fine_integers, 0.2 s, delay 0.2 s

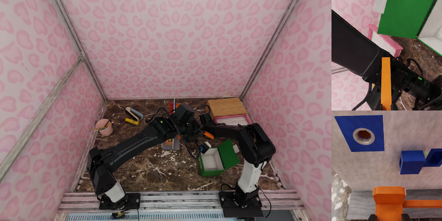R 333 -40 75, 6 85 -52, 100 -8 -1, 25. L 232 -106 291, 21 -77 -60, -31 53 -79, 9. Camera -114 59 873, 64 1 -77, -1 -100 -2
33256,-3961,7454,-16808,-15346,-9271,2528,23190,-10591,29090,-5918,27055,-13780,950

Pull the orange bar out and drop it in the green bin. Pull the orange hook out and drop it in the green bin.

33256,-3961,7454,-16808,-15347,-9271,1378,21539,-13595,25381,-5718,26963,-12710,0
